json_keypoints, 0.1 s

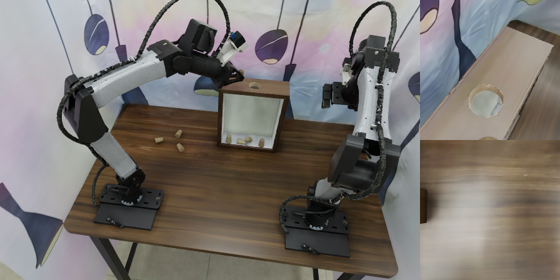R 236 -319 272, 45 1 -89, 2 -100 -1, 91. L 261 -14 330, 45 -73 -51, -85 -52 0, 18. Camera -491 -33 860, 67 9 -73, 14 -99 0
{"right": {"points": [182.5, -320.5, 379.7, 235.0, -263.4, 272.6, 237.0, -374.7, 272.0]}, "left": {"points": [207.3, 74.2, 391.7, 244.7, -23.7, 330.0, 277.4, -3.7, 330.1]}}

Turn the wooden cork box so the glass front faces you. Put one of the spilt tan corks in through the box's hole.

{"right": {"points": [182.5, -320.5, 379.7, 235.0, -263.1, 272.6, 237.0, -375.0, 272.0]}, "left": {"points": [230.8, 40.8, 382.0, 276.4, -51.9, 320.1, 293.4, -41.3, 320.1]}}
